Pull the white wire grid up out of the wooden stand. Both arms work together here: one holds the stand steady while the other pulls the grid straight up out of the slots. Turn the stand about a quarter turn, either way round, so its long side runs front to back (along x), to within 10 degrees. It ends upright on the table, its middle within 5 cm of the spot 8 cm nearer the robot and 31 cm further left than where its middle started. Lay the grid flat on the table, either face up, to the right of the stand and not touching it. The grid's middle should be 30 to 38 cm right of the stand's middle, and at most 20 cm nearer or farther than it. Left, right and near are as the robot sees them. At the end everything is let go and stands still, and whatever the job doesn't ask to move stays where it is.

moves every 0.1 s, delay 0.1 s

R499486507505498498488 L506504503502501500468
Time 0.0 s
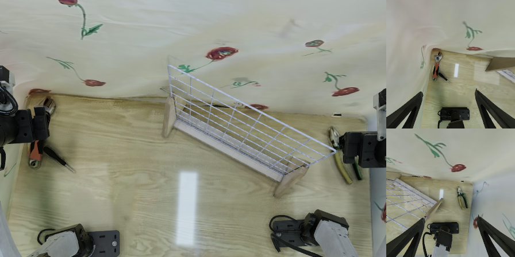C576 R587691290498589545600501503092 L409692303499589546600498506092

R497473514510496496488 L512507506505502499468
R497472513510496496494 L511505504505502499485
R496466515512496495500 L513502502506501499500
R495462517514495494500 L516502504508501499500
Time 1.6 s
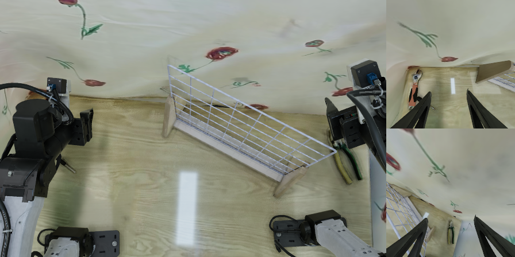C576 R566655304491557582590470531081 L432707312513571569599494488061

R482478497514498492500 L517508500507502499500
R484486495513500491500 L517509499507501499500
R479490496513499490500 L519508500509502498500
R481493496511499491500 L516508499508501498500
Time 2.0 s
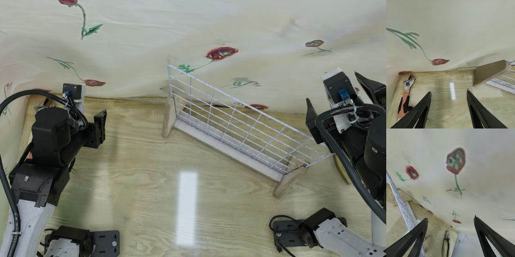C576 R555649303484545588583458536081 L439712313517565574598494483061

R482496495511500490500 L516508499508501498500
R478498493513499489500 L518508499508502498500
R480499494512499489500 L516508498507502499500
R482503493512500487500 L516508498507502499500
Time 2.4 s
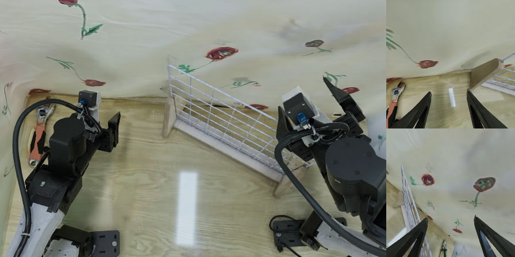C576 R542649300479536591575447539081 L446716313522559578597494477061

R479506492513499486500 L517507498508502498500
R481507492512499487500 L516507498508502498500
R483512492512499485500 L515507497507502498500
R482515491513499485500 L516507497507502498500
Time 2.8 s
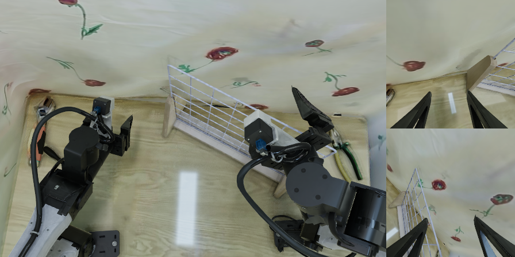C576 R531653297476527593566434537081 L453720312527552581596494471061

R484516491512498485500 L515506497507502499500
R486522491511499483500 L515508497506502499500
R487526491511499482500 L516510498506502499500
R489525491511499482500 L514511498505502499500
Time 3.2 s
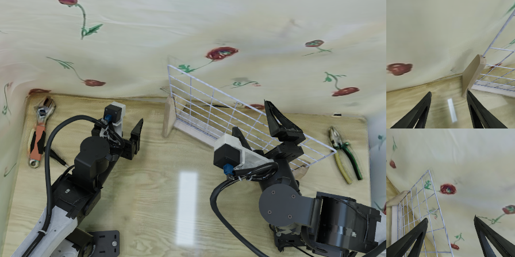C576 R522660293473519594556423532081 L460722312533544584594495466061

R493529493511500481500 L514511497504502500500
R496532493511500480500 L515510497505503500500
R498532494510500480500 L514508497505503500500
R503534495510501479500 L513510496505503500500
